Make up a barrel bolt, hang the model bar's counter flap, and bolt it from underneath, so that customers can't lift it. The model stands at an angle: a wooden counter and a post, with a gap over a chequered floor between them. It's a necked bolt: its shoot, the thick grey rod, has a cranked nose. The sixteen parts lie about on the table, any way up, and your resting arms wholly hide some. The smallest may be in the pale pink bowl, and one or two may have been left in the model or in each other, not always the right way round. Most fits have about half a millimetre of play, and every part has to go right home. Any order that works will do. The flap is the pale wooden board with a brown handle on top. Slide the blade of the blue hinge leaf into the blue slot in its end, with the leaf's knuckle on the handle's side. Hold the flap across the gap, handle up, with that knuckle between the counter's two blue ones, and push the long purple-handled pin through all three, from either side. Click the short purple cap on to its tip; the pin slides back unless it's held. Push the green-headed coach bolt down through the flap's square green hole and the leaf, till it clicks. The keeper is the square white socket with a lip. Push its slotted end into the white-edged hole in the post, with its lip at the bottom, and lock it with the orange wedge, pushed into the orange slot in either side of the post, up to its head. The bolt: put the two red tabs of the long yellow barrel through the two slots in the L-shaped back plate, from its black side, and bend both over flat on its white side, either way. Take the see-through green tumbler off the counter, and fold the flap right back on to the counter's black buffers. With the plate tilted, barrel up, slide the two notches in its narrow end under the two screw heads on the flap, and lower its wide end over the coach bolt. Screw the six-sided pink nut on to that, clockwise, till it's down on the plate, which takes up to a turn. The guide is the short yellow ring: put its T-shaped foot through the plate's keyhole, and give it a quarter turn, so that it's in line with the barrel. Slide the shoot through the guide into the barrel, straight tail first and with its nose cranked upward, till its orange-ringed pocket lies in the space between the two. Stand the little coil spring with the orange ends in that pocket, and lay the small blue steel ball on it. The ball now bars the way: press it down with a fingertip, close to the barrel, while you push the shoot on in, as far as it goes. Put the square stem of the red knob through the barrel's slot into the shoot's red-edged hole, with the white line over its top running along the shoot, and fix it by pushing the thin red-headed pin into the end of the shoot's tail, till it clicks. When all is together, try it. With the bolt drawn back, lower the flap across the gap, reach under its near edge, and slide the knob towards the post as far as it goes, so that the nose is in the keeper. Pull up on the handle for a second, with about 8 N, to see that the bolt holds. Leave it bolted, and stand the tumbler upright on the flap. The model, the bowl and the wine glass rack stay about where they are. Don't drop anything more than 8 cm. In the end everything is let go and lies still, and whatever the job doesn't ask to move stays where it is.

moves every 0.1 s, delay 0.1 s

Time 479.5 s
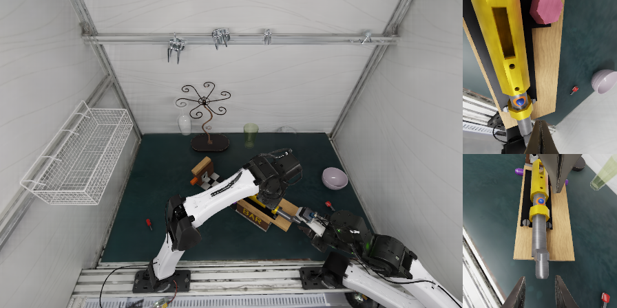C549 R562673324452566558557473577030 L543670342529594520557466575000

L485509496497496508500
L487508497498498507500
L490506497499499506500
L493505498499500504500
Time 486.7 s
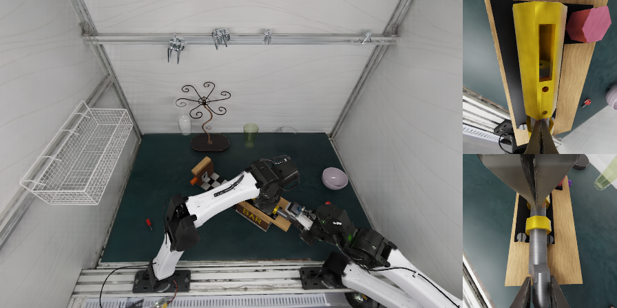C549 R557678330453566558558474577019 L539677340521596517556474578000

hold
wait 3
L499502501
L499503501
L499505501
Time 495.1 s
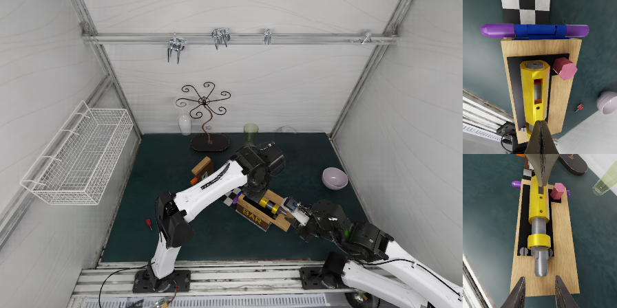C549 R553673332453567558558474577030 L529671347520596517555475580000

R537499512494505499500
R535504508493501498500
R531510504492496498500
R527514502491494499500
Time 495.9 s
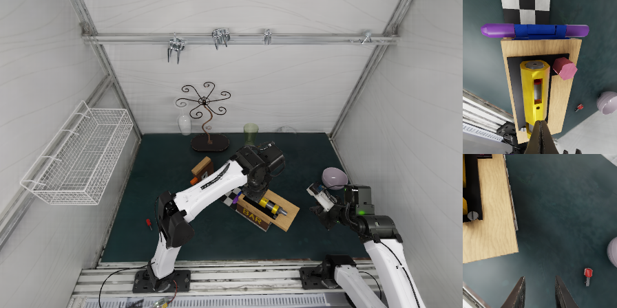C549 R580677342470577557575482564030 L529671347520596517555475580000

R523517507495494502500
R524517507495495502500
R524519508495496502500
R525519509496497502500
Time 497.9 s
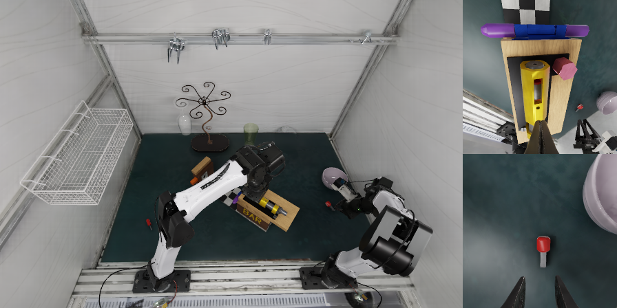C549 R619706358478589539583496556030 L529671347520596517555475580000

R505511498498500502500
R503510498498500503500
R502508497499500503500
R500506496499499503500
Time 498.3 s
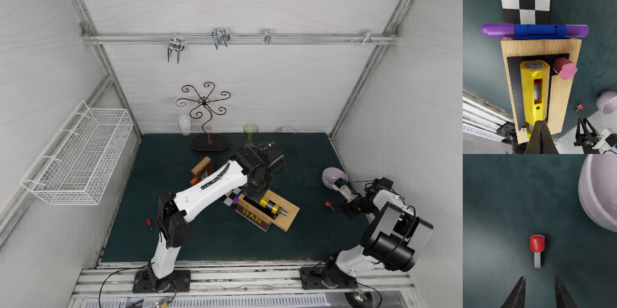C549 R621708359479590539584496555030 L529671347520596517555475580000

R499504496499499503500
R497505495499499503500
R497505495499499503500
R497505494498499503500
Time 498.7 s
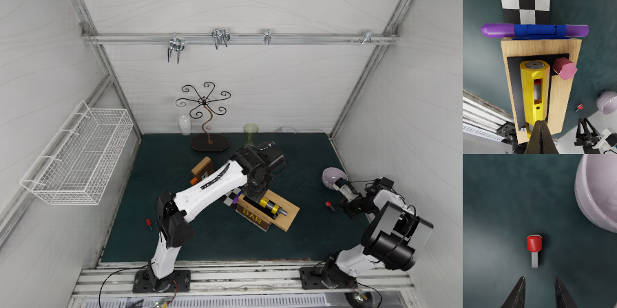C549 R621708359479589539584496555030 L529671347520596517555475580000

R496505494498499503500
R495504495499499503500
R495502496499499503500
R495502497
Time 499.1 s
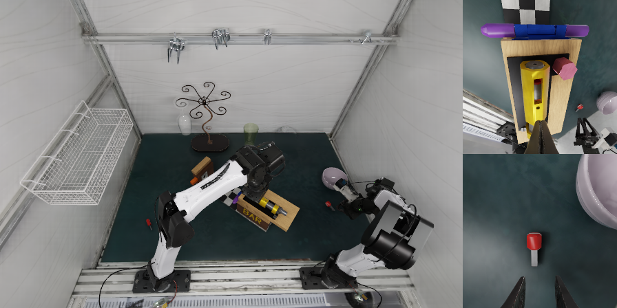C549 R622709359479590539583496555030 L529671347520596517555475580000

R495502497
R496502498
R497501499
R498501499
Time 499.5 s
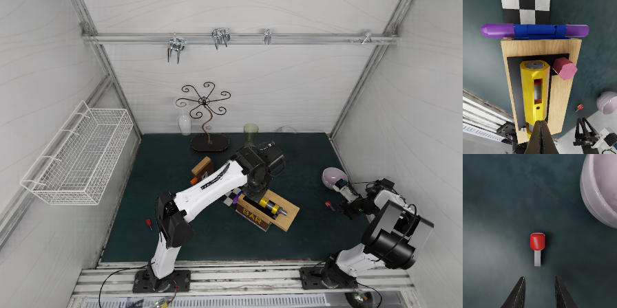C549 R621709358477589538583498555030 L529671347520596517555475580000

hold
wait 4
R497510503499501499500 L498485516501506492538
R494520506498501499500 L495470531502511484538
R494525509498501498500 L491455543506515478524
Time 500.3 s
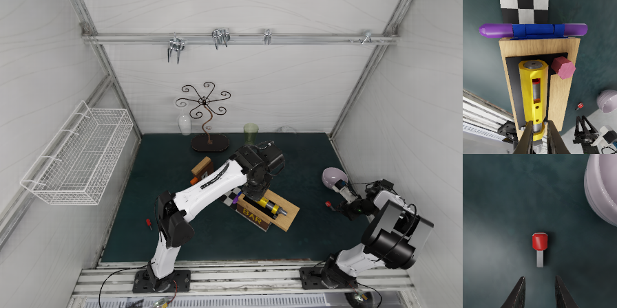C549 R620711357476590537583500555030 L528669349522596516556474578025

R497524512499501497500 L489447545509518474500
R503517513501502495500 L494446540515518476500
R505513513502503495500 L498447538519515477500
R505509509501502496500 L508456543524502482500
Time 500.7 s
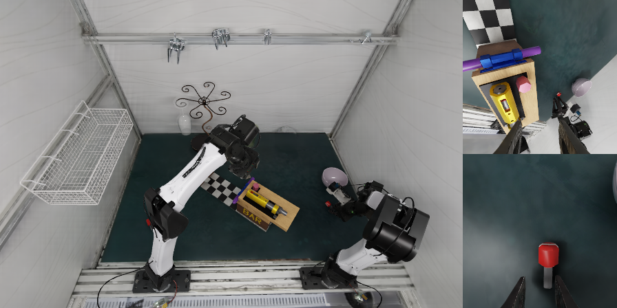C549 R617718359474590535583502556030 L521657365542588521557456570037

R505504507501502496500 L514463550526489484500
R505503505500502496500 L517467555527477484500
R504503503499501497500 L514468560527469483500
R504503503499501497500 L511471545521475486500
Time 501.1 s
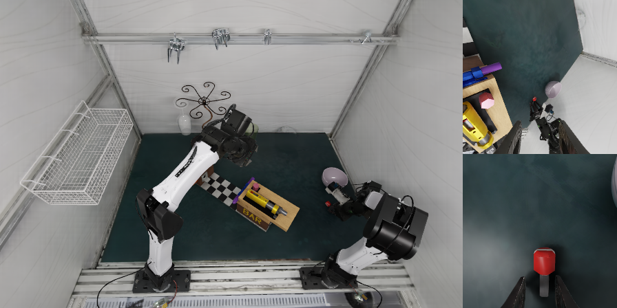C549 R617719360475590537583500555030 L523650379549576543544436563037

R504502502499501497500 L508472529516483488500
R503502502499501497470 L504475517511490491500
R503502501499501498470 L502482509507495493500
R501502499498501499489 L502486504505497495500
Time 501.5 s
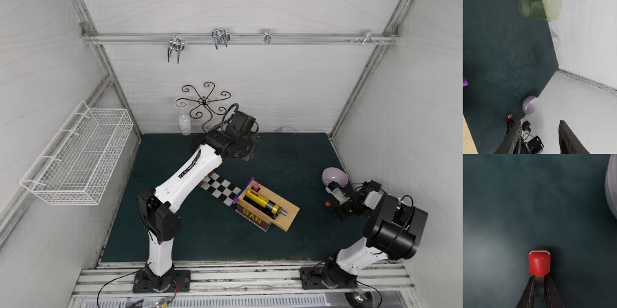C549 R618719361477590538584498555010 L525647388545566560530426560037

R500502498498500499492 L502488502504498495500
R500502498498500499492 L502489501503499496500
R500502498499500499492 L502492500502500497500
R500493498 L502496500
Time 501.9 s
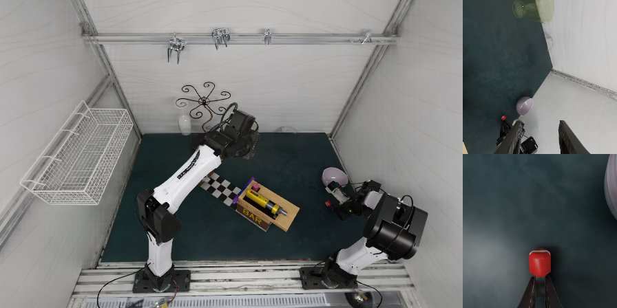C549 R618719361478590538584498554009 L525644389546562563526423558037

R500484498
R499475499
R497466500501499500492 L500502499
R486456510509495500492 L500502499
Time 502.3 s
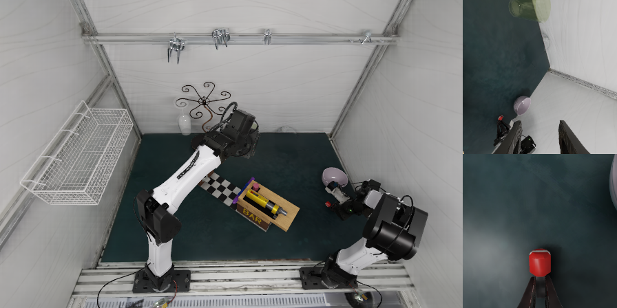C549 R617718360478591535584500554009 L526643389547561564525422557037

R474453516514491501492 L500502499
R458451522520486503492 L500502499
R450450527524484505492
R446450529527483506492
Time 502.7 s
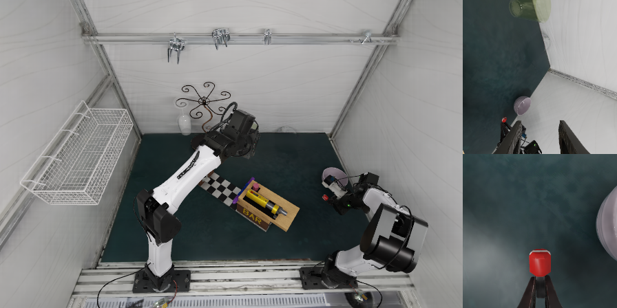C549 R609707364475587542578493562009 L526643389547561564525422557037

R444451529528483506492
R445450530529483506492
R445447532530483506492
R446445533531483507492
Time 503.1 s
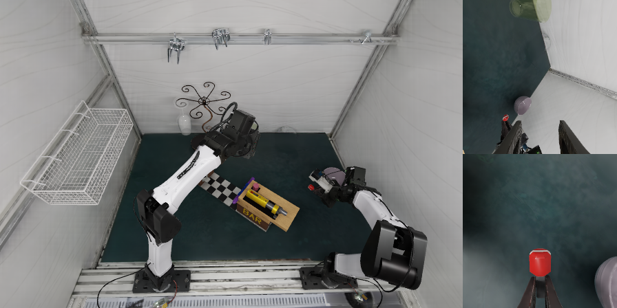C549 R591696371463576554566481573009 L526643389547561563525422557037

R446444533531482507492
R447443532531482506492
R447441531532482506492
R447439532533482506492
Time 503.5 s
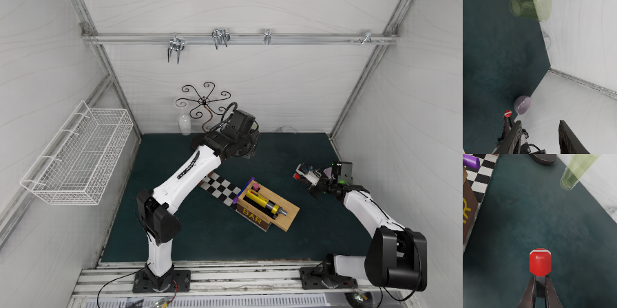C549 R574685379449560561553466578009 L526643389547561563525422557037

R447437533533482506492
R447434534534481506492
R447428534536481507492
R446426532536481507492
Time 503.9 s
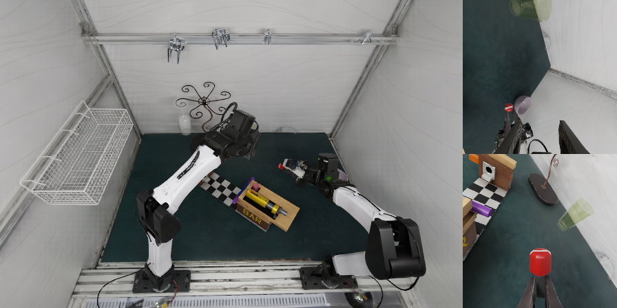C549 R557676387435544562540450577009 L526643389547561563525422557037

R446427529536481507492
R446427527536481506492
R447427526537481506492
R465440517530486504492
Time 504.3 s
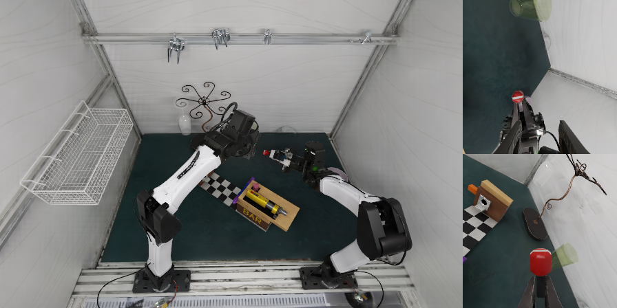C549 R539664396422524557530434569009 L526643389547561563525422557037

R482454507522491503492
R497465499516495502492
R500471499513497502492
R500472499512497502492
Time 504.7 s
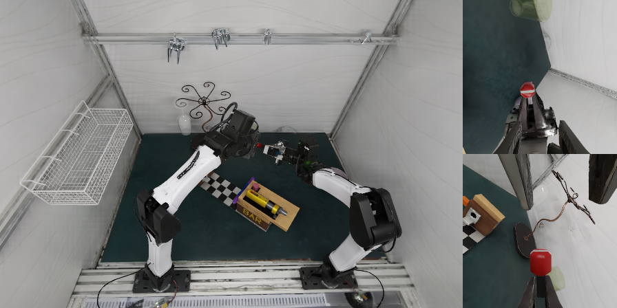C549 R532657399417515553527427563009 L526643389547562563525422557037

R500473499511498502492
R501476500509498501492
R502481500507499501492
R502488499504500501492
